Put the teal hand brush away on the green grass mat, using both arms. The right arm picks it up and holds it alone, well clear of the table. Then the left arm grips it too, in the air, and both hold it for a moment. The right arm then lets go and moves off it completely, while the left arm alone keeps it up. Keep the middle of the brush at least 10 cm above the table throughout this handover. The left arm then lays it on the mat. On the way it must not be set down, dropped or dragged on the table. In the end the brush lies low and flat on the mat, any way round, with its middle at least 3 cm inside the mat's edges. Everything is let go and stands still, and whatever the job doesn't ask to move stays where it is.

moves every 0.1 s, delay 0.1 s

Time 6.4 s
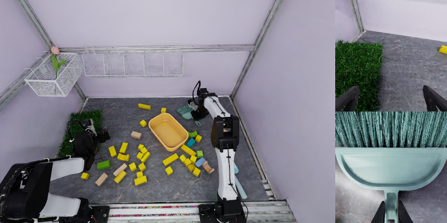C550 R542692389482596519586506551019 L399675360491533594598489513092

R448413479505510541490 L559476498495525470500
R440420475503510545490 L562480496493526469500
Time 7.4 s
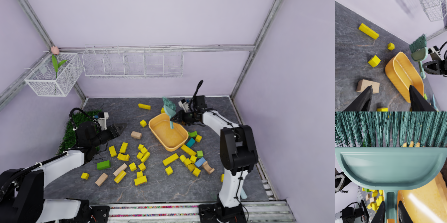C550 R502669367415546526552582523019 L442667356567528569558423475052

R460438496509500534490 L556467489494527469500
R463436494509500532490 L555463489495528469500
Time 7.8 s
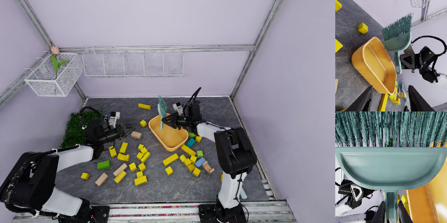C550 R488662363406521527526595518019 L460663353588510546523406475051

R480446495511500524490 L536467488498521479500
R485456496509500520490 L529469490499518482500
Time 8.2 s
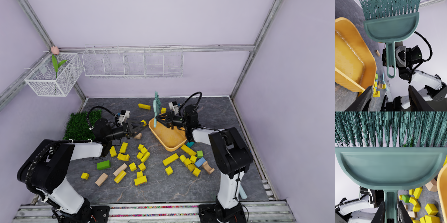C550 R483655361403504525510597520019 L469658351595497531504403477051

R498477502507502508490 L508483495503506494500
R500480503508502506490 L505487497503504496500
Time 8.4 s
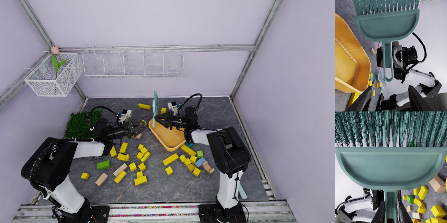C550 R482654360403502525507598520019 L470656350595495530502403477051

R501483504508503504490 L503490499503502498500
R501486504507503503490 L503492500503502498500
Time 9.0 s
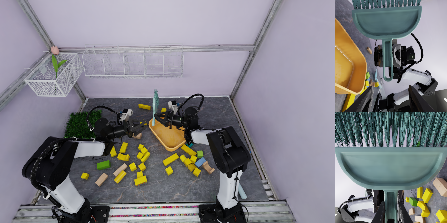C550 R483651361404498526504597525019 L470654350596492528499403475051

R501495502
R500497502
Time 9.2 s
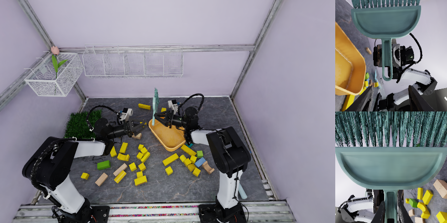C550 R483651361404497527504597525019 L470654350596492528499403475051

R500497501
R500497500
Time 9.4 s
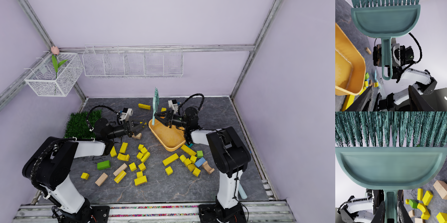C550 R483651361404497527504597525019 L471654350596492528499403474051

R500498500
R500498500
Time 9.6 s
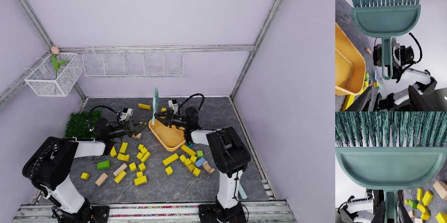C550 R483651361404497528505596526019 L471654350596492528499403475051

R500498500
R500498500
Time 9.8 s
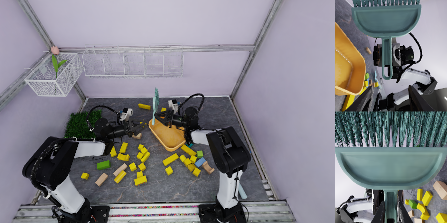C550 R483651361404497528505596526019 L471654350596492528499403475051

R500498500
R500498500
R500498500
R500498500
hold
R500498500
hold
R500498500
R500498500
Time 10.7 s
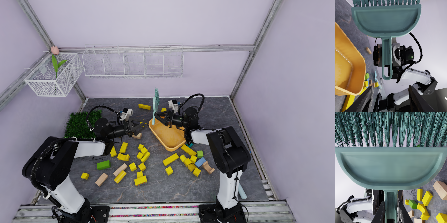C550 R483651362404497528505596526019 L471654350596492528499403475051

R500498500
hold
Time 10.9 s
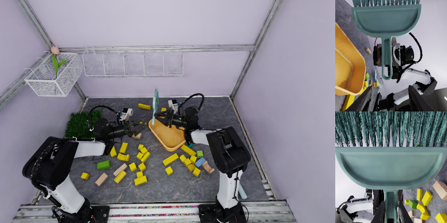C550 R483651362404497528505596526019 L471654350596492528499403475051

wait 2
L506502503499501500500
L511503506
L516503509499501499500
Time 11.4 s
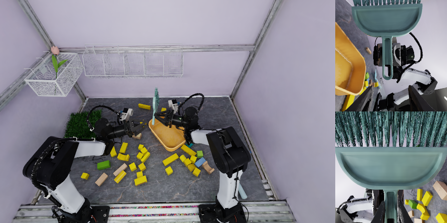C550 R483651362404497528505596526019 L473655350596492526499403475051

L516502509
L514500509
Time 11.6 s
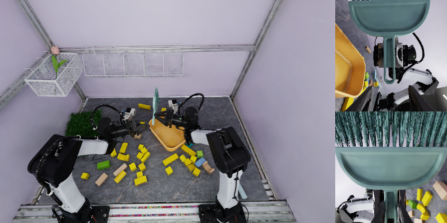C550 R483651362404497528505596526019 L476656351597492524498403476051

L511498509
L507497508500497498500
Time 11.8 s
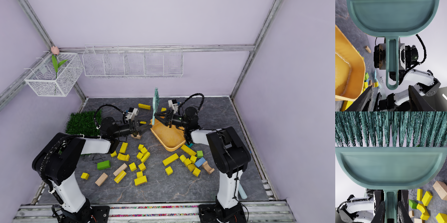C550 R483651362404497528505596526019 L478655352597492524498403475051

L506498508499497499500
L506499507
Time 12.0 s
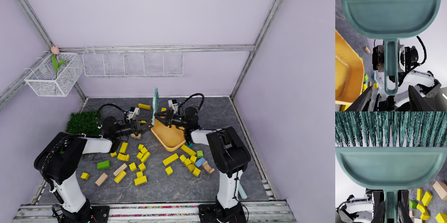C550 R483651362404497528505596526019 L479656352597492525498403475051

L507497507
L508498507
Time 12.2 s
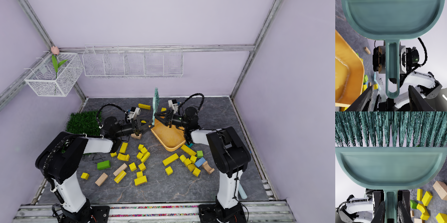C550 R483651362404497528505596526019 L480655353596491525497403475051

L506500507
L503501506498498500460
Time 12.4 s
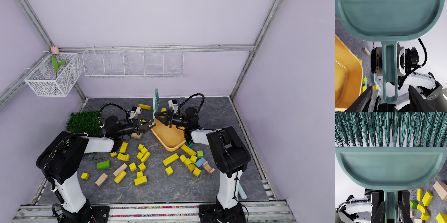C550 R483651362404497528505596526019 L481655353596491525497403475051

L500501505499498500460
L499501505499498500468
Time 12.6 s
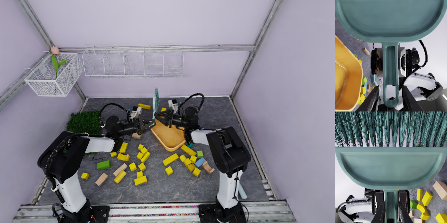C550 R483651362404497528505596526019 L482655353596491525497403475020

L499501504499498500482
L499501504499498500482
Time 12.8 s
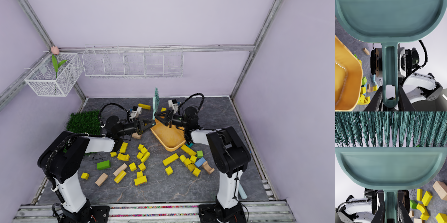C550 R483651362404497528505596526019 L482655353596491525497403475020

L499501504499498500482
L499501504
L499501504
L499501504
L499501504
L499501504
L499501503
L499501503
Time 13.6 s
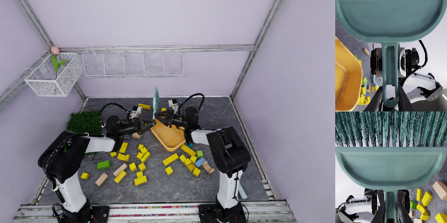C550 R483651362404497528505596526019 L482655354596491525497403475020

L499501503
L499501502
L499501502
L500501502
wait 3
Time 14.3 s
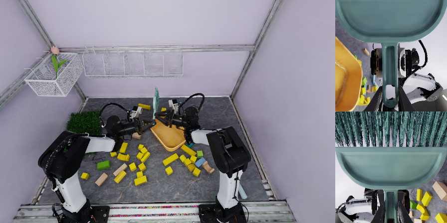C550 R483651362404497528505596526019 L482655354596491525497403475020

hold
hold
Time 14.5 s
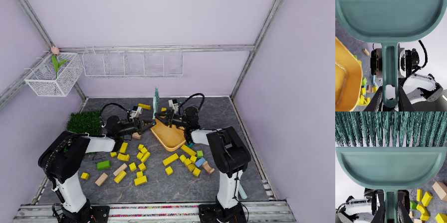C550 R483651362404497528505596526019 L482655354596491525497403475020

hold
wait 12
R500499499500499501540
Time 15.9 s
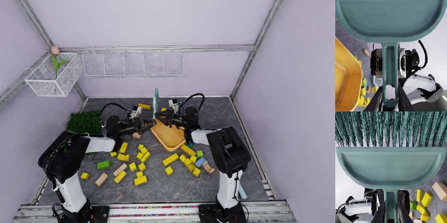C550 R483651362404497529505596526019 L482655354596491526497403475020

R500499498500499501540
R500500499500499500533
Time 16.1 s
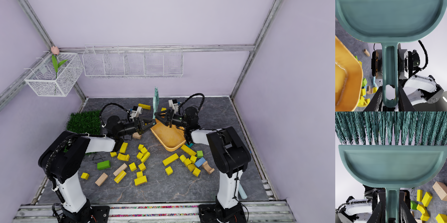C550 R482650361404496527504596527057 L482657356595493530499402479020

R503504503 L501492492504504499490
R508504502 L501491492504505499490
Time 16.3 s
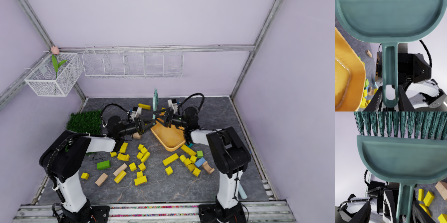C550 R482650361404496527504596527059 L482657356595493530500402479020

R512505501 L501491492504504498490
R524505498 L501491493504504498490
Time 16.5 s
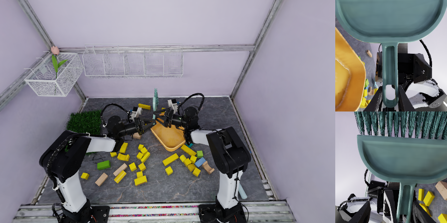C550 R482649361403496526503596527059 L482657356595493529499402479020

R534507495 L500492494504503499490
R547510493498502500500 L500494495502502499490
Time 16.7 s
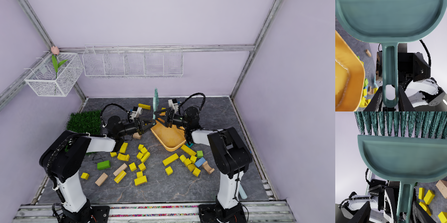C550 R486648360403495525503596529059 L482657355596492528499403478020

R553513491497502499500 L500495497
R548516489496501499500 L500495498
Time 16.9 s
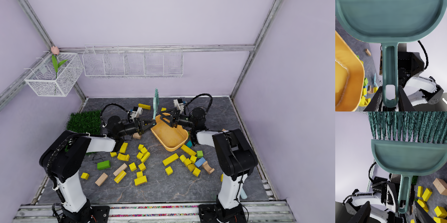C550 R497648358404495527503595530059 L482656354596492527498403477020

R541515489496500499500 L499495498
R528513491496500499500 L499496499
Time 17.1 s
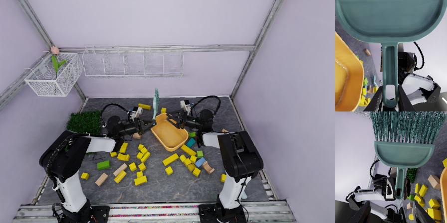C550 R502648357404495528503595530059 L482656354596492526498403477020

R519513493495500499500 L499497499
R511513496495500500500 L499497499
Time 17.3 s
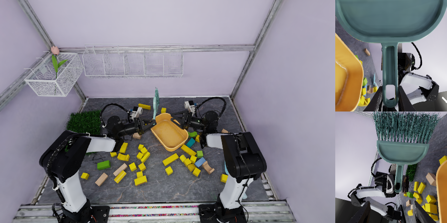C550 R505648355403495525503595531059 L482656354596491526498403477020

R507513499494501500500 L499498499
R506515501494502500500 L499498499
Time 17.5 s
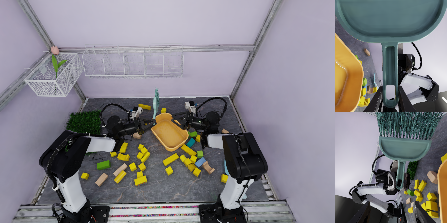C550 R505647354403494524502594533059 L482656354596491526498403477020

R506517503493503499500 L499498499
R506517503493503499500
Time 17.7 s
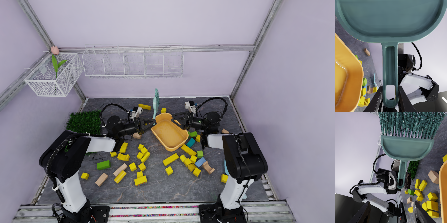C550 R505647354403494524502594533059 L482656354596491526497403476020

R506517504492503499500
R505515504493503499500
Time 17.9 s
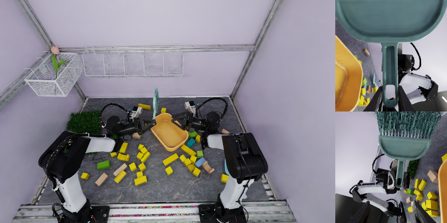C550 R506648354403494525502595531059 L482655354596491526497403476020

R503512504495502500500
R501509504496502500500
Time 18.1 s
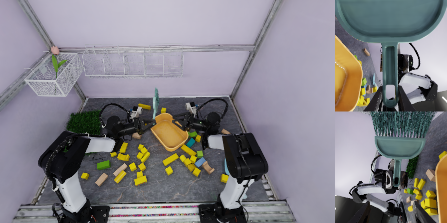C550 R506650354403495525503596529059 L482655354596491526497403476020

R500507504
R500506504
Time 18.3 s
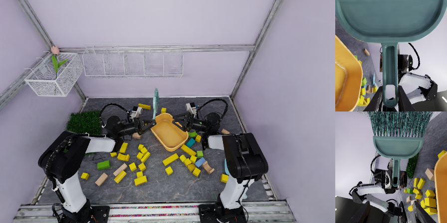C550 R506650354404496526503596528059 L482655354596491526497403476020

R500505503
R500503502
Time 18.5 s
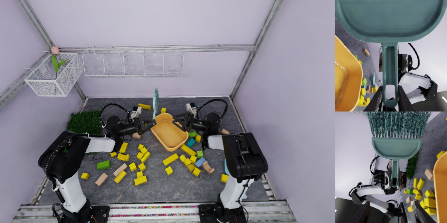C550 R506651355404496527503596527059 L482655354596491526497403476020

hold
hold
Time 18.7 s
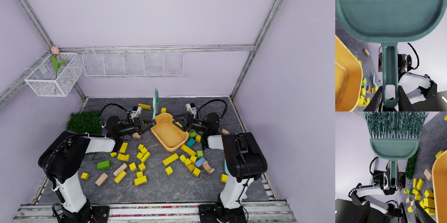C550 R506651355404496527503596527059 L482655354596491526497403476020

hold
L494502501500499503490
L487503502499498506490
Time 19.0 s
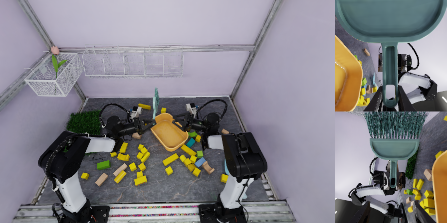C550 R506651355404496527503596527059 L482655354596491527498403476020

L475506502499495511490
L466509501498493515490
